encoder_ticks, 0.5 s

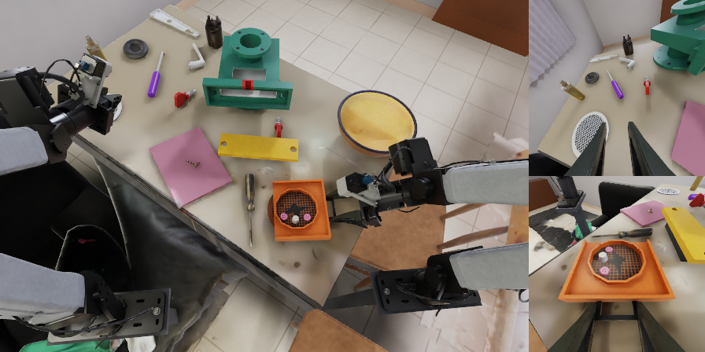R joints 7 84 20 -10 -57 -71, 180 -147 37, 5 85 -53, 100 -6 0, 52. L joints 13 93 43 22 28 34, 438 333 136, 86 -28 -42, -43 -85 -31, 30. Camera -26 46 605, 46 -7 -89, -8 -100 4
2127,3004,2270,1938,1402,1244,52,2195,3105,2532,2294,2363,2440,30

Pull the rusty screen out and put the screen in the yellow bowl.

2124,3002,2272,1937,1384,1239,12,2195,3105,2532,2294,2363,2440,30
